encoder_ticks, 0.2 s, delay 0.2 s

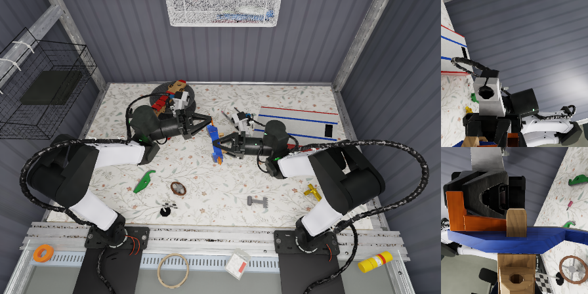R joints 28 89 29 60 -60 72, 245 -15 194, 5 100 -1, 30 -2 -95, 22. L joints -26 90 39 60 51 -80, 299 13 251, 21 -97 9, -30 2 95, 9. Camera -189 -47 818, 56 3 -83, 3 -100 -1
2361,3062,2382,2726,1369,2867,22,1751,3071,2489,2732,2631,1133,9

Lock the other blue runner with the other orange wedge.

2361,3062,2382,2725,1369,2867,0,1751,3091,2477,2756,2629,1132,0
